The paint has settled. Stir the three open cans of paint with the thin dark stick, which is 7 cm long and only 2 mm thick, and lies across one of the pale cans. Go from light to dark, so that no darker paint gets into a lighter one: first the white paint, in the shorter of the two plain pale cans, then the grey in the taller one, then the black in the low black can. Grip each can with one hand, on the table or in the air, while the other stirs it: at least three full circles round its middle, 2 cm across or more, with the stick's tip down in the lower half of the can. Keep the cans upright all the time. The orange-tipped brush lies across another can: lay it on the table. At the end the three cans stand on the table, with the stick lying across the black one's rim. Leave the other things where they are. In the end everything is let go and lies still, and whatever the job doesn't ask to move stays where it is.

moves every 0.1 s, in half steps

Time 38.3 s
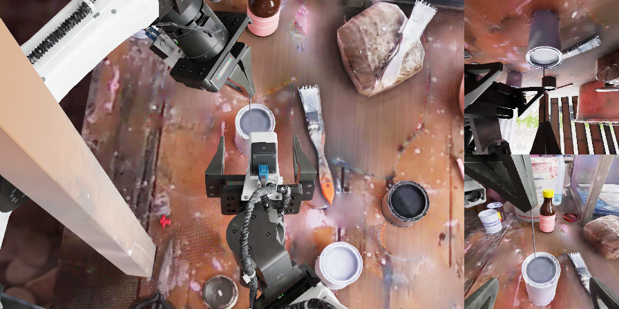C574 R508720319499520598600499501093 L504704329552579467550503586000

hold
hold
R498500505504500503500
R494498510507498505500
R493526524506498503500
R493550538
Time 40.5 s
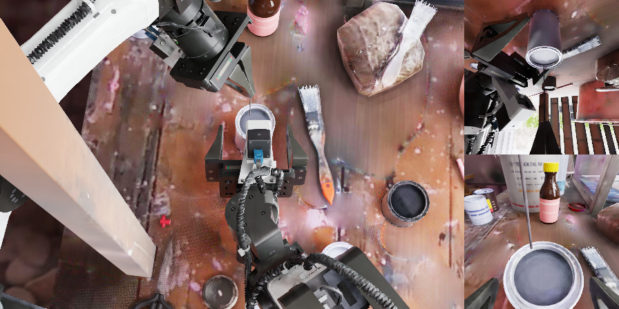C574 R507735328500520598600499500084 L504704329552579467550503586000

R499502498500500500460 L517506511506498494500
R499502498500500500468 L524530510508500494500
R499500498499500498489 L528554505508500494500
R499500498499500498490 L519578492502500499500
R499500498499500498490 L512588489498500501500
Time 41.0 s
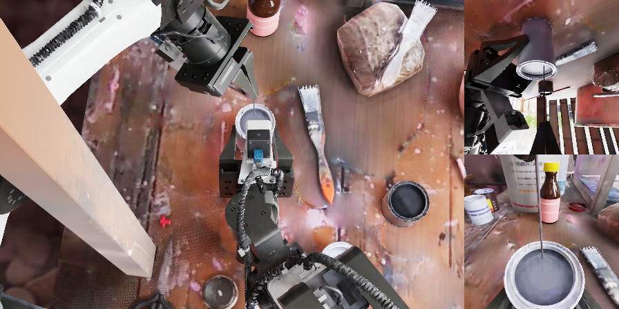C574 R507735328500520598600500501054 L505711330554578469550500587000

R502500499500500500490 L509576486497500504500
L509564486497500504500
L507544487
L504536486
L504528486
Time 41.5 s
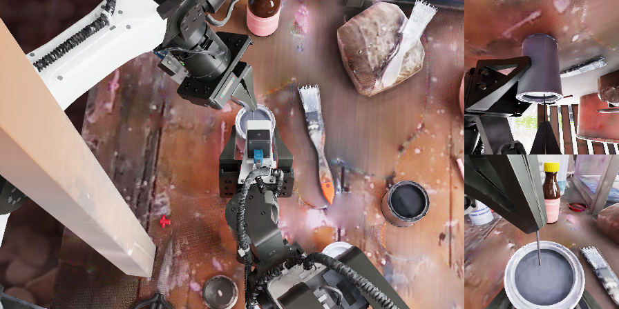C574 R507735328500520598600500501054 L505719329553579469550501587000

L504522486
L504520486
L503520485496500505500
L503520485496500505500
L503520485496500505500
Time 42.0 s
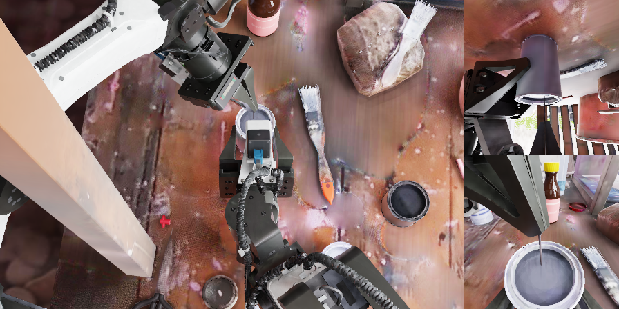C574 R507735328500520598600500501054 L506720329553578469550501587000

L502516487
L501512493
L499508498
L498506501
L498504501
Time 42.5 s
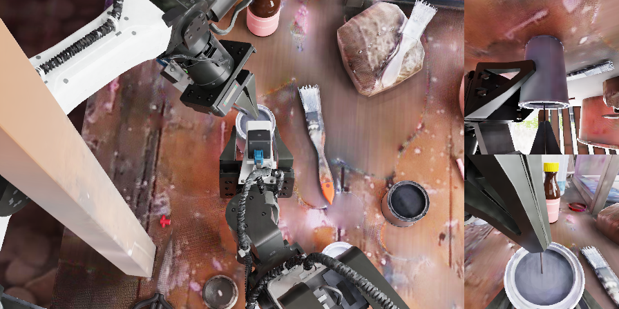C574 R507735328500520598600500501054 L506721327553579468550502587000

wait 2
L517500502507504496500
L534496504513506491500
L529496516514504488500
L516496530513500491500
L479502532500492500500
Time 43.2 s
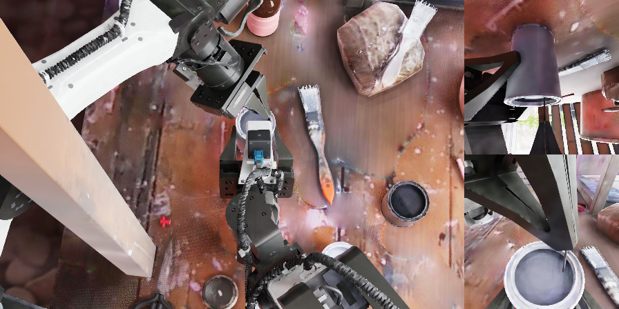C574 R507735328500520598600500501054 L510721328555578470552496585000

L451506526490488510500
L434508508480486518500
L427510482470490525500
L451508460474498523500
L474506448478504519500
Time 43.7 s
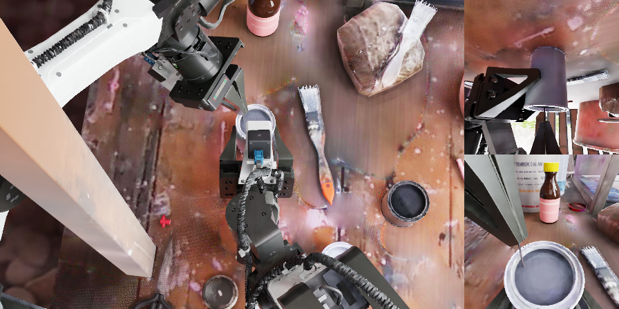C574 R507735328500520598600500501054 L502721329551579466547508588000

L508502460492510506500
L536500469505514497500
L552498490516512487500
L560494518525510480500
L535494545522500481500
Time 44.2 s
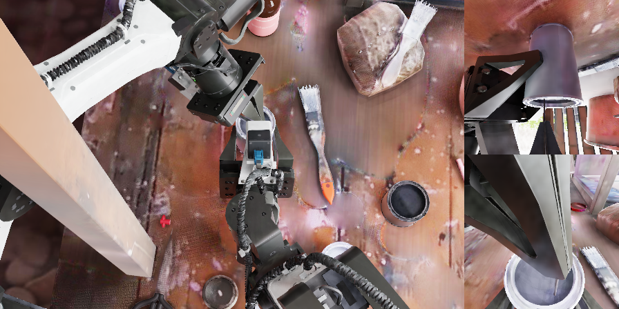C574 R507735328499520598600500501054 L509721324552578466553501585000

L513494554517494486500
L477500546504488498500
L447506537491484509500
L433508511480486518500
L427510482470490525500
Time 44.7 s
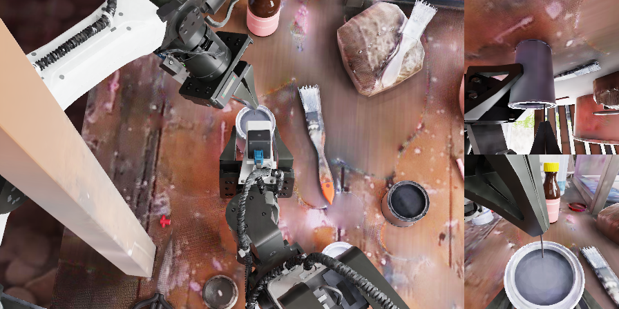C574 R507735328499520598600500501054 L505721331554578470548500588000

L450508458472498524500
L474506448478504519500
L508502460494510506500
L537500471505514497500
L550498491516512487500
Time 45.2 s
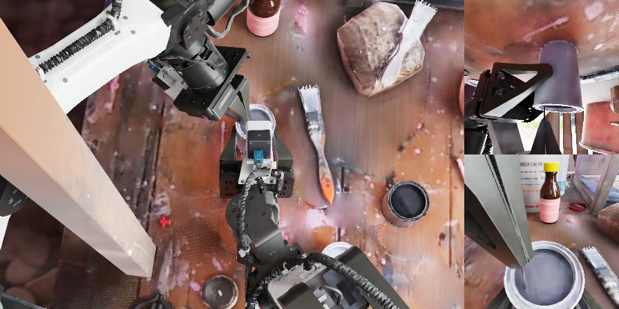C574 R507735328499520598600500501054 L505721324549579464550508586000

L558494519525510480500
L537494544524500481500
L513494554517494486500
L476500545504490498500
L446506536491484509500
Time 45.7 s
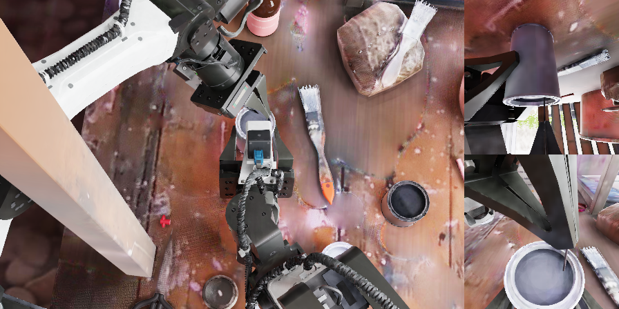C574 R507735328499520598600500501054 L509721329556578471551496586000

L433508511480486518500
L428510480470490525500
L450508457472498524500
L472506447476504519500
L508502460492510506500
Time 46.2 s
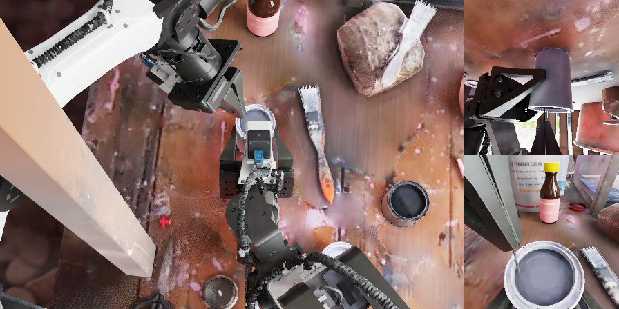C574 R507735328499520598600500501054 L502722327550579465547509588000

L535500472505514497500
L553498492516512487500
L560494518525510480500
L537494544524500481500
L513494554517494486500
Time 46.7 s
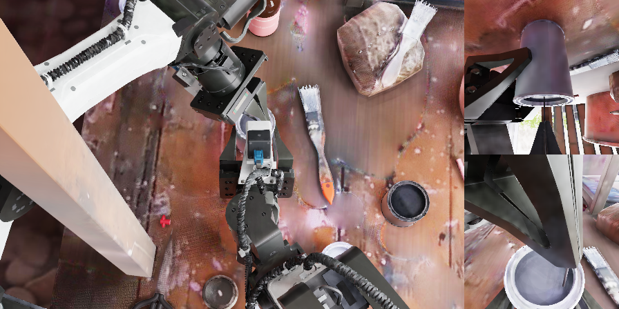C574 R507735328499520598600500501054 L510721325553578467553499585000

L477500546504490498500
L447506537491484509500
L433508511480486518500
L429510481470490525500
L452508458472498524500
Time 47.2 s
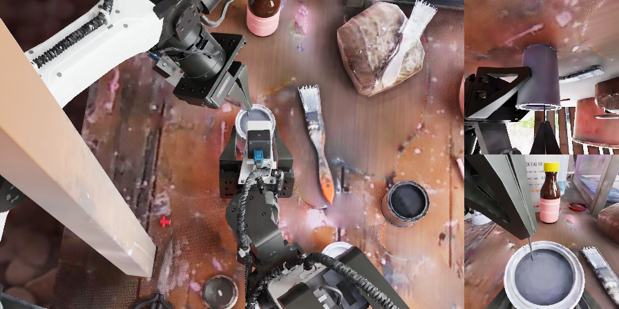C574 R507735328499520598600500501054 L503721330553579468547505588000

L474506448478504519500
L505502472494506506500
L528500494508508494500
L526500502510506493500
L518500508508504494500
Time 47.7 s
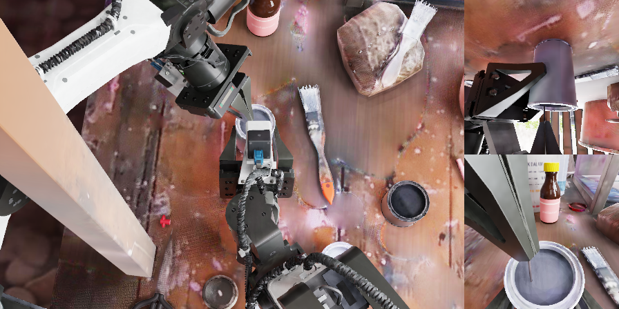C574 R507735328499520598600500501054 L504721326551579465549506587000

L506502508
L501502506
L500502504
L500502504
hold
R500502500499500498540 L494494494497500504500
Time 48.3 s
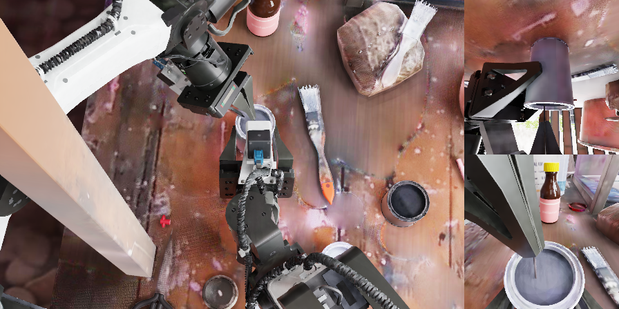C574 R507736328499520598600500501060 L505721327551579466550505587000

R500500500499500498540 L488488486493500508500
R498500501500500500526 L483456484491500509500
R499496503 L478424485490500510500
R499494503 L482402496497502504500
R499494503 L484398500503506501500
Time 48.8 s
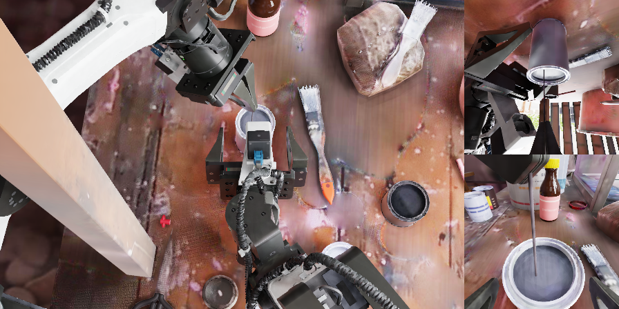C574 R507736328500521598600499501093 L505710327552579466550504586000

R496494502 L458426486505512502500
R496494502 L433452477507518505500
R499494503 L396478449501520506500
R499494503 L374482429502522504500
R499494503 L377488423498518501500
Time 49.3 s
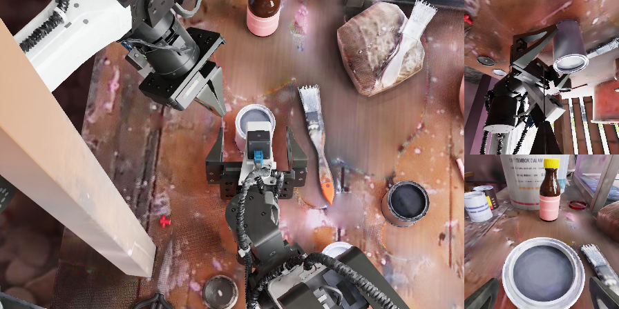C574 R507736328500521598600499501093 L492703321548579463558502581000

R496494502 L398492428499516498500
R498496501 L434508449499510498500
R502498499500502500500 L458522464496506500500
R504484491496502497500 L476520481
R507472480495502496500 L486512491499502498500
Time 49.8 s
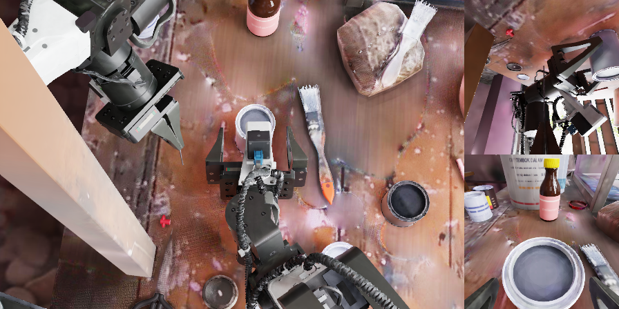C574 R507736328500521598600498501093 L482706312545579459563505578000

R500440466496496497500 L490500498
R491412457500488500500 L492494498
R501424443496470502500 L492494498
R517452434491452500500 L491494496
R563498419481444494500 L491492496
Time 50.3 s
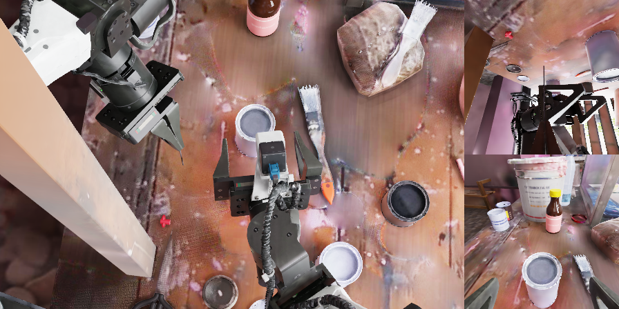C574 R510721318487520597599501513093 L482707312545579459563504577000

R602522416476442490500 L491492496
R621524408477444492500 L492492498
R612518404481442494500 L495494496
R605510403487446498500 L498498496
R603510404493452499500 L500500496
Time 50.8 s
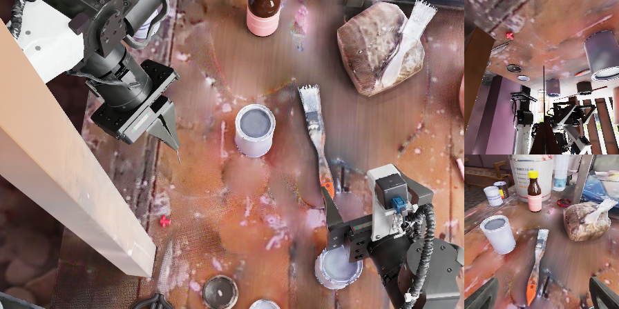C574 R544721304471530591595500531093 L481706312546579460563502578000

R603506413497468499500
R600502424503482501500
R569508447504490500500
R545516469507494501500
R503534485499490503500
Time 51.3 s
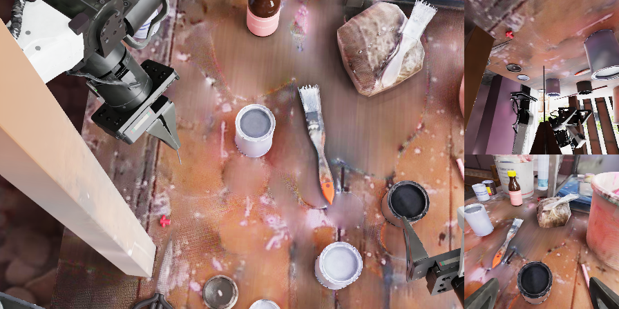C574 R566721295472528592596498530093 L481706312547579460563502578000

R484546495496488505500
R482536496496490505500
R482524496497490504500
R483510493501492502500
R485508492501492502500
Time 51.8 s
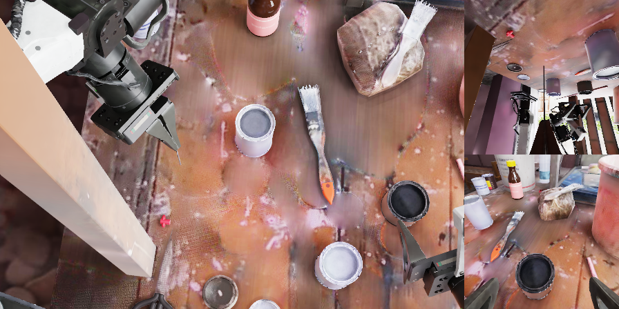C574 R566726295471530591595500531093 L481706312547579459563503578000

R485508492499492503500
R485510492499492503500
R485510492499492503500
R485510492499492503500
R486508491498494501500
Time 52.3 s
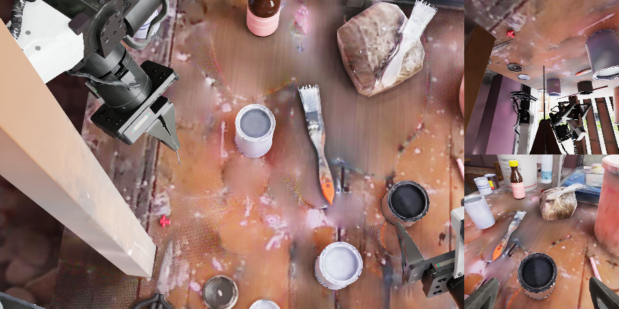C574 R565726295469529590595501532093 L481706312547579459563503578000

R490504494
R492502498
R496500500
hold
hold
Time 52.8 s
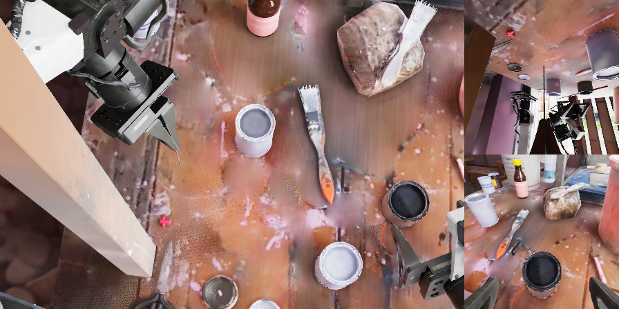C574 R564727294467530590594501534093 L480706312547579459563503578000

hold
R506488511508504498500
R511476524517506493500
R505500534515506494500
R500526543510508497500
R493554542501506502500
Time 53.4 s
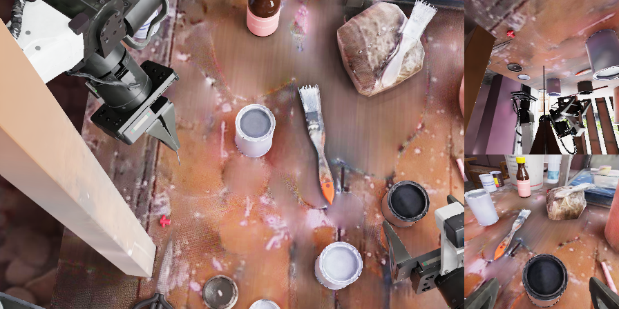C574 R561732297465529589593499536093 L480706312547579459563503578000

R494556544497506504500
R504528541503508501500
R509510534504508500500
R516492525506510499500
R516492521504510500500
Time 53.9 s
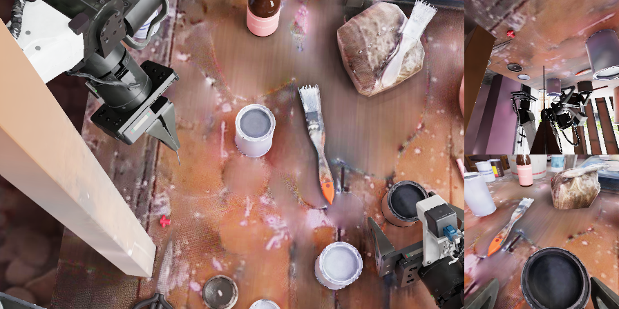C574 R559739300464531588593501538093 L480706312547579459563503578000

R516494517503508501500
R513496516501508502500
R515496515501508502500
R513496516501508502500
R511498512501508502500
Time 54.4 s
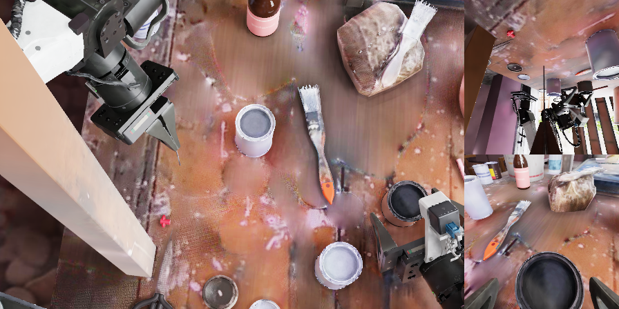C574 R560739301466530589593501536093 L481706312547579459563503578000

R508500507
R504502503
hold
hold
hold
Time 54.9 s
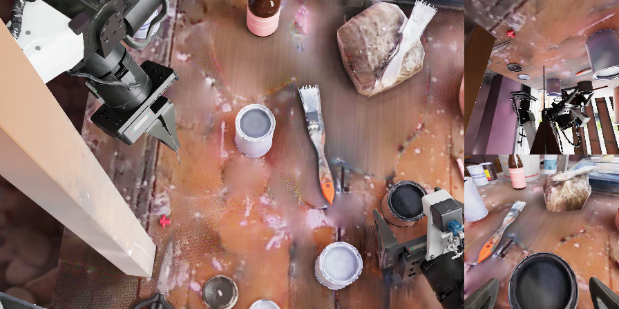C574 R561739302468530590594501533093 L481706312547579459563503578000

hold
hold
hold
R500500500500498500460
R500500500500498500460
R500500500500498500473
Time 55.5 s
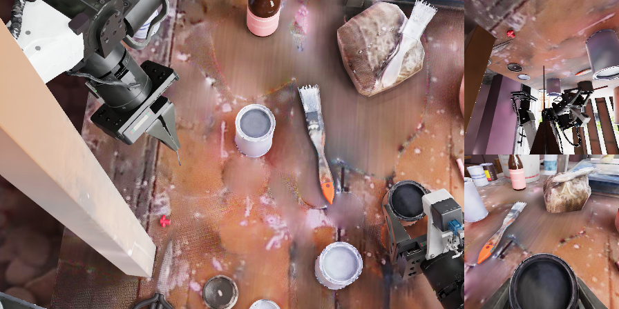C574 R561739302468529590594501533060 L480706312547579459563503578000

R499502498500498500488
R499500498500498500489
R499500498500498500489
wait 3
R499502498
R497506495494500501490
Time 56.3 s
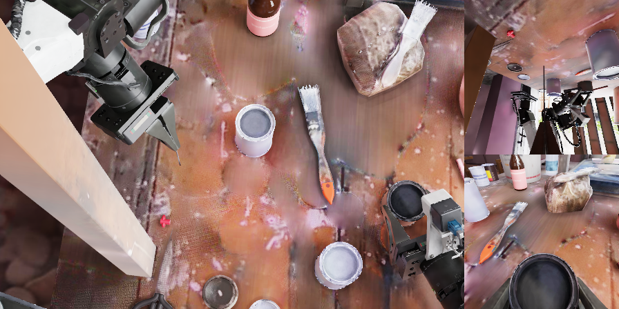C574 R560739302467529590594501534060 L480706312547579459563503578000

R497512490488500502490
R494500489486498503490
R492488489486498503490
R468474492486490503490
R447458499488484502490
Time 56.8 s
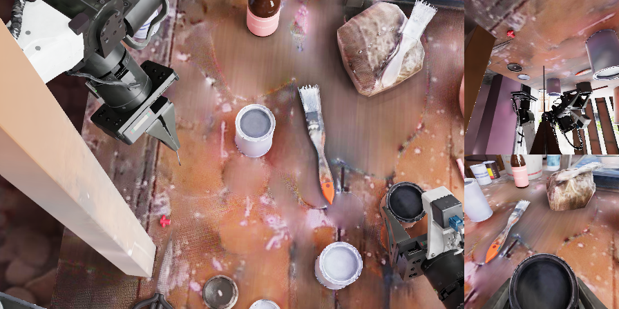C574 R558737301465534587593505536060 L480706312547579459563503578000

R410436514498474501490
R386418525508470498490
R369432527510470497490
R365446527511474499490
R364472525507480501490
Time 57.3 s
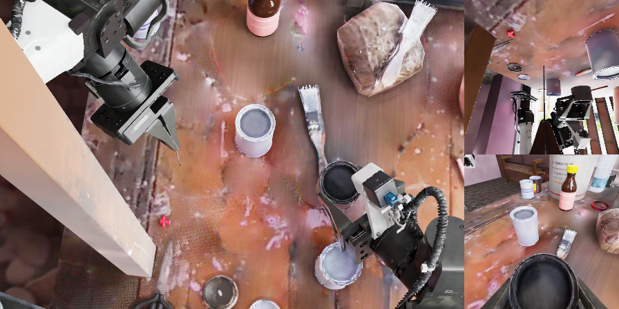C574 R531724305443529577580500560060 L480706312547579459563503578000

R363490524504484500490
R363516524500488500490
R364526525501490502490
R367522526503492501490
R367516528504492503490
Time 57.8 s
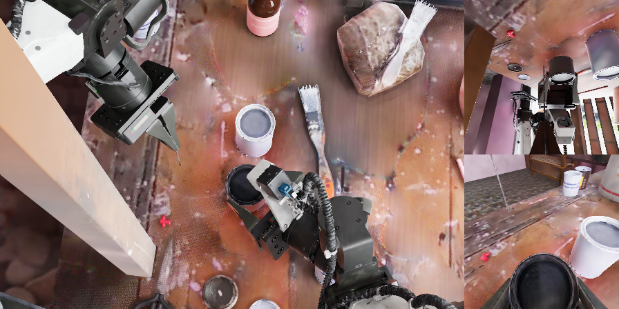C574 R500733306430535562567503574060 L480706312547579459563503578000

R386498529509496504490
R405488530510498506490
R443482526510502506490
R468476524510506506490
R488478520507508505490
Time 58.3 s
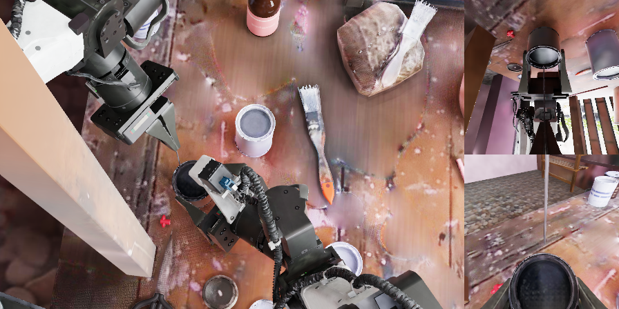C574 R484734308425533558561502579060 L480706312547579459563503578000

R493480517507508505490
R497482515505508504490
R496484514505508504490
R496482514505506504490
R496482514506506503490
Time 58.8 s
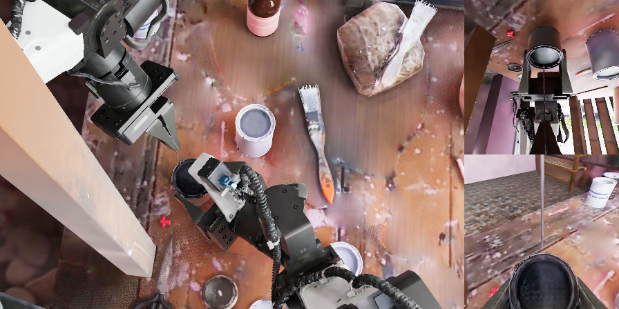C574 R484734308426533558562502578060 L481706312547579459563503578000

R497484511506506503490
R498488508505504504490
R498490505
R500494504
hold
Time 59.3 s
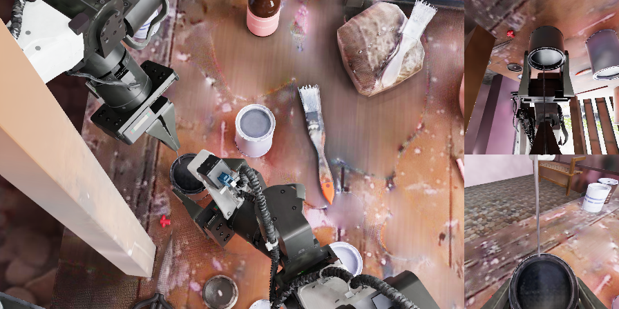C574 R484732309427530561564501577060 L480706312547579459563503578000

hold
hold
hold
L506502503504498498500
L511504508505496497500
L522518507507498496500
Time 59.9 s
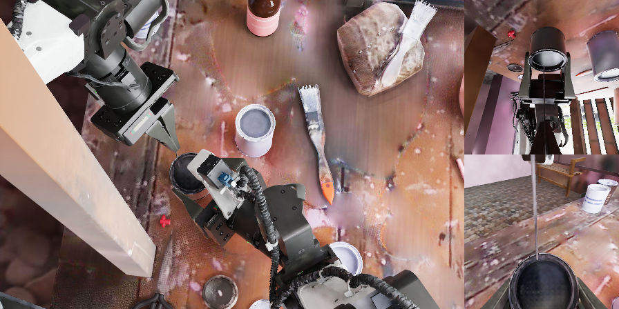C574 R484732310426530561564501577060 L481707312546579459562504578000

L530528509510498493500
L529542503508500494500
L522550502506500494500
L514546504505498497500
L512540505504498498500
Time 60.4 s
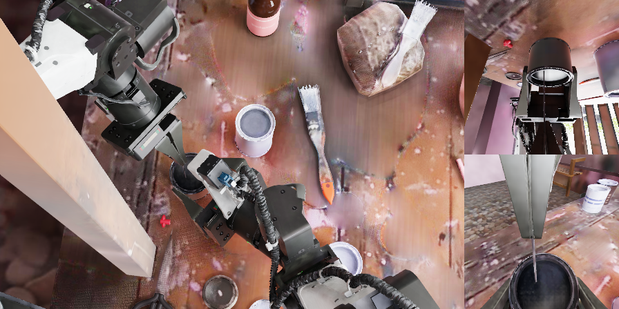C574 R484732310426530561564501577060 L482715309546579459563504577000

L511526508
L511516508
L509508509
L509502509
L509500509
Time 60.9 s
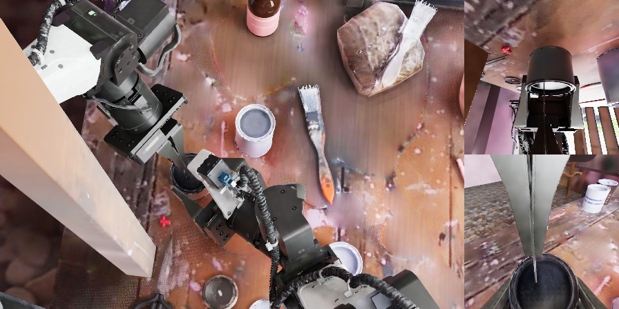C574 R484732310426530561564501577060 L482719309546579459563504578000

L508500507
L508500507
L507500505
L505498504
hold
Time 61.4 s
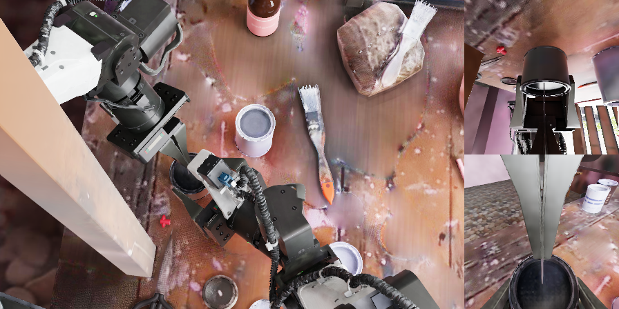C574 R484732310426530561564501577060 L483719310547579460563502578000

hold
hold
hold
L518498499506506494500
L536498499513510491500
L532498510514506488500
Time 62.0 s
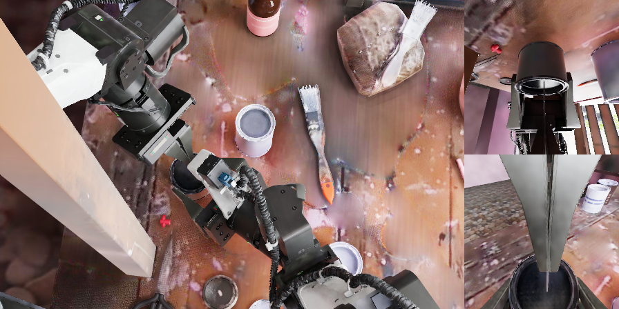C574 R484732310426530561564501577060 L486719309547579461565499576000

L519498526513500491500
L481498528500490500500
L452498526489482508500
L437496505477482517500
L430494476467486522500
